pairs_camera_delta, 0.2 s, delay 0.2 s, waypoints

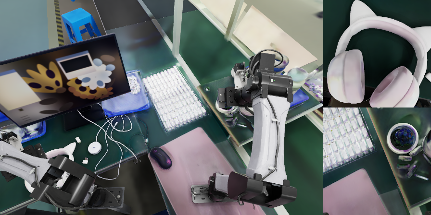R 263 -28 651, -1 9 100, 100 0 1, 92. L -492 211 659, -16 36 92, 80 -50 33, 86. Camera 834, -1 -57 -82

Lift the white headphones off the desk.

L: position x=-26 y=+29 z=+3 rotation rx=+0.1 ry=-1.6 rz=-3.0 grip=-1
